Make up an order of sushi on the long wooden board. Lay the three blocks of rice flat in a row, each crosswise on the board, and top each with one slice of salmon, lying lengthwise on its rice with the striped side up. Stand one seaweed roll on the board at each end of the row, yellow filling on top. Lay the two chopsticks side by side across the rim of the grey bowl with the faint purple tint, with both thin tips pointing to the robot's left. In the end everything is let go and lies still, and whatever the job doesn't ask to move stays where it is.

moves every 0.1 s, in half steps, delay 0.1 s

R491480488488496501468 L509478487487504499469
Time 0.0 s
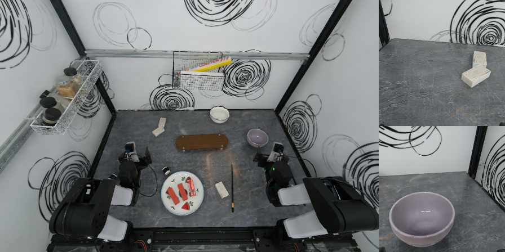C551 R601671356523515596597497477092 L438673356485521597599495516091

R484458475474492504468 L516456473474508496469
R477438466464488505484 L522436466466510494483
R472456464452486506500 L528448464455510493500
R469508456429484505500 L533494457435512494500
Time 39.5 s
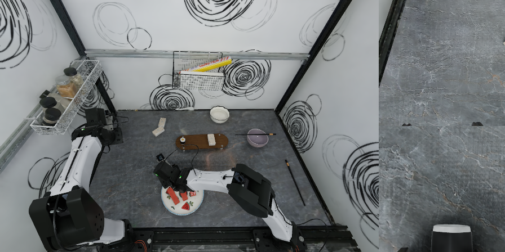C551 R472698336461577550580501561054 L416655359485583553596500527049

R501510514
R505508511
R506506509
R506506509
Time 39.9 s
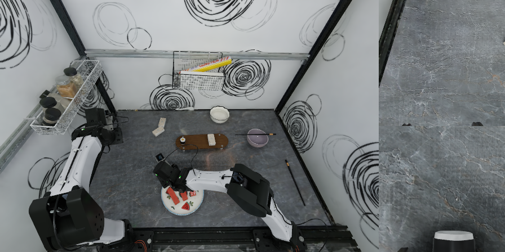C551 R471698336460577550580502560054 L416655359485583553596500527049

R506506509
R506506507
R503506503
R500504500
R499504496
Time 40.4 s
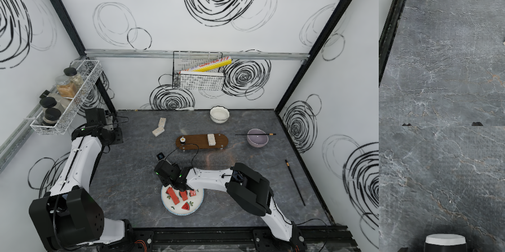C551 R472699338461577551580501560054 L416655359485583553596500527049

R499502496
hold
hold
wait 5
R502502500498502500469
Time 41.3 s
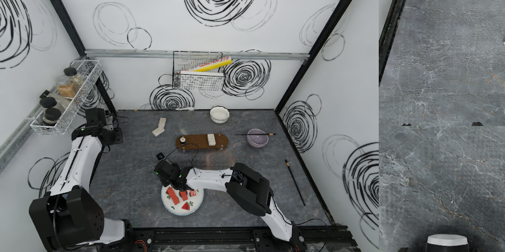C551 R472699338460577550579501561054 L416655359485583553596500527049

R502504500498502499469
R504504499498502499484
R504504499498502499493
R504504499498502499493
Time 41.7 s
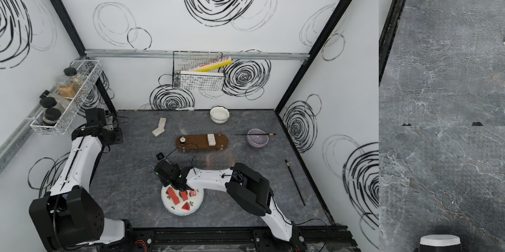C551 R472699338460577550579502561031 L416655359485583553596500527049

R504504499498502499493
R507486496
R508470492
R514448490500498494490
R520426489504496491490
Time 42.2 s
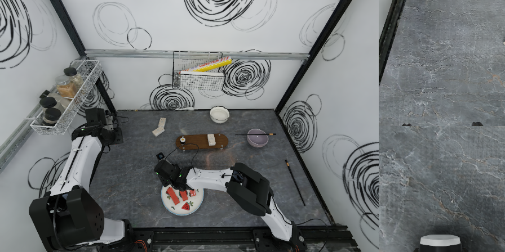C551 R472699338461577550580501561030 L416655359485583553596500527049

R535416500512490481490 L514506490497498497491
R543410516520482474504 L528510481494498491491
R549412533527476469500 L542514471490498486495
R554418544530474464500 L549510465492498483500
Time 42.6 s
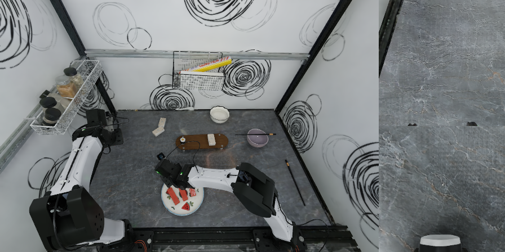C551 R477695336467582548576492565030 L417657358486585551596499528040

R563424552529472460490 L555506464492498483500
R563428552529472460490 L556502461494496483500
R563428552529470458504 L557500463494496483500
R560426551529468458500 L556502461494496483500
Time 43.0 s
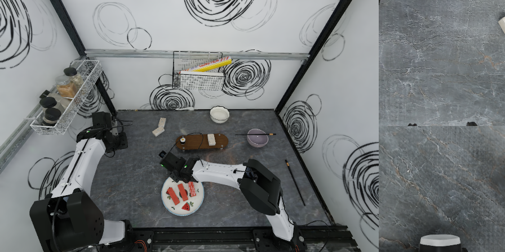C551 R486692342478584550562472573030 L423660353491589546595494530040

R558428551527468458500 L556504461492496483500
R559428553524468457490 L556504461492496483500
R559428553522468457490 L554506462490494484500
R561428553520466458504 L554506460490494484500
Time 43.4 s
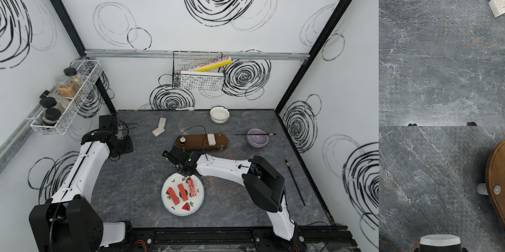C551 R495690348489584553542456579030 L431663349497591541594489531040

R562430551518466456500 L554506460488494486500
R562432551516466457500 L553506458488494486500
R560432549516466455490 L553504458489494488500
R562434549514466455490 L551506456489492488500
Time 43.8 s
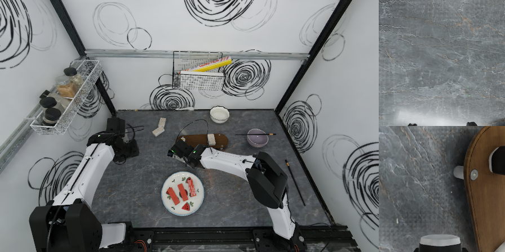C551 R505688355499584554519447583030 L438665344501594535593486534040

R562436549511466454504 L551506456487492489500
R563438548509466454500 L549506457487492491500
R563440548505466453500 L549506457485490491500
R565446546502466452490 L549508455485490491500
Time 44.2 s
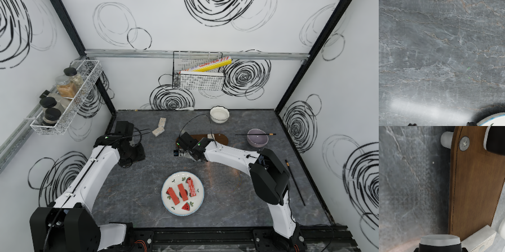C551 R513685362509583555494446584030 L446667339505596529592484537040

R565450546500464451490 L547508455486490493500
R566460543498464449504 L547508455486490493500
R568470541495464448500 L547508455486490495500
R568476541493466446500 L545506456487490497500
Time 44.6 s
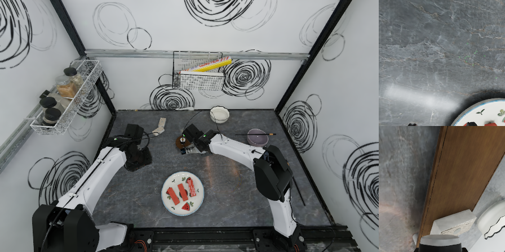C551 R522681368517582555470451582030 L453670334508597522590484540040

R568484541489466447490 L542508454485488498500
R568486541486466446490 L538508453485488499500
R570486540485466446504 L536510454486488501500
R569486538483464447500 L536512454484488502500
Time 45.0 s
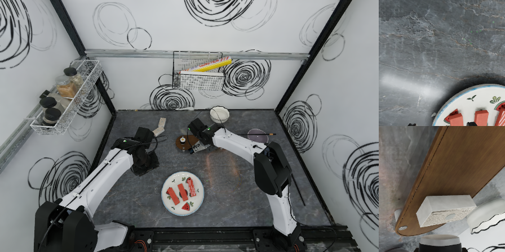C551 R531681375527580553449465579030 L461672329509598517589484543040

R567490537481464447500 L536512454484488504500
R567494537479464448490 L534514456483486506500
R562508534480470453490 L534518454483486508500
R557518531482474459504 L532518455482486509500
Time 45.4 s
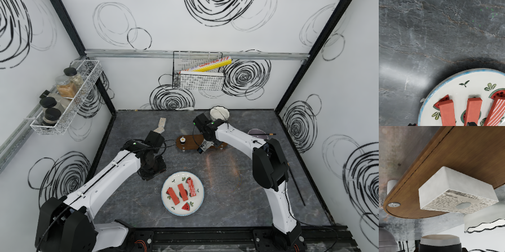C551 R539682382535579550432484572030 L469673324510599511587486547040

R545526522488482470500 L530516455484486510500
R529526518495488481500 L530516455484486510500
R516510513501492487490 L517508467490490509500
R512508507501494489490 L513506470490490509500
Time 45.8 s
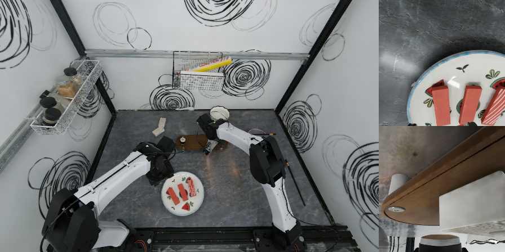C551 R545688385540578548426496567030 L476676319507600505586491550040

R514508505502496491504 L512506472492490510500
R517512502501498489500 L514506472490490511500
R517508502501498489500 L509502477492494510500
R517504504502498491490 L503498481494494508500
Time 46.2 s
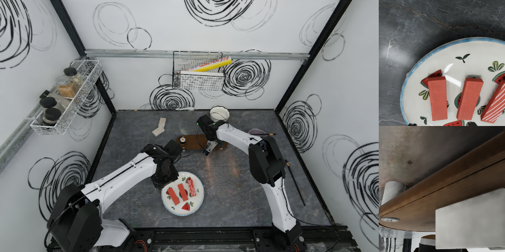C551 R544690385539578549425496566030 L479679316505600501585495553040

R517502502502498491490 L504496483496494507500
R517502502500500492504 L508496482496496507500
R517500502500500492500 L510496481496496507500
R515500502500500492500 L508496484496496509500
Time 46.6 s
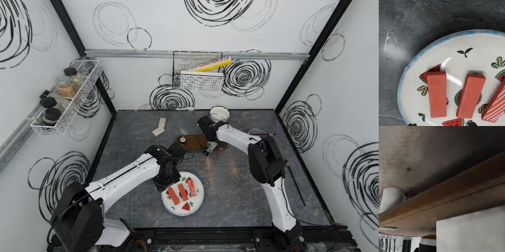C551 R545691386539578549425496566030 L481680314504600499584497555040

R515498502500498492490 L508494484496496509500
R515498502502498491490 L503492489498496507500
R513498501500498492504 L498488492500496506500
R515498501500500492500 L495486495500498506500
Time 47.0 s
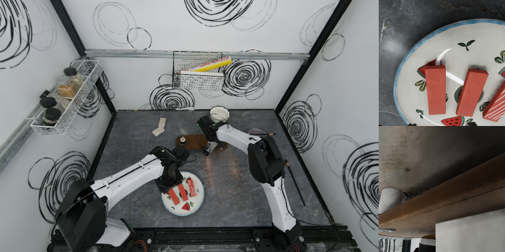C551 R545691386539578549425496566030 L483681312503600497583499556040

R514498499500500492500 L495486495
R514498499500500492490 L495486495
R514498499500500492490 L495488495
R512498497500500492504 L495490495
